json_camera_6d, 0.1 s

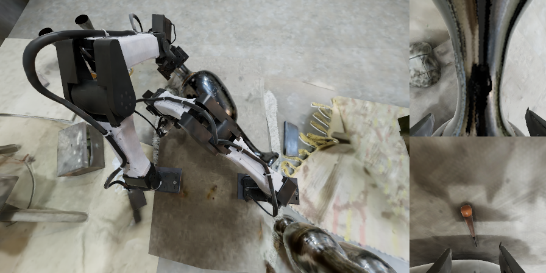R -124 -79 696, 16 13 98, -72 -66 20, 45. L -131 -329 634, 11 -22 97, 71 -66 -24, 92. Camera 709, -4 -26 -97
{"right": {"position": [-0.124, -0.079, 0.696], "rotation": [-0.671, 0.741, 0.008, -0.725, -0.658, 0.204], "gripper": 0.045}, "left": {"position": [-0.131, -0.329, 0.634], "rotation": [-0.697, -0.712, -0.086, 0.709, -0.665, -0.235], "gripper": 0.092}}

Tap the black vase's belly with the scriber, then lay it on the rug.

{"right": {"position": [-0.114, -0.067, 0.720], "rotation": [-0.628, 0.778, 0.034, -0.754, -0.618, 0.223], "gripper": 0.044}, "left": {"position": [-0.129, -0.330, 0.641], "rotation": [-0.694, -0.715, -0.086, 0.711, -0.662, -0.235], "gripper": 0.092}}
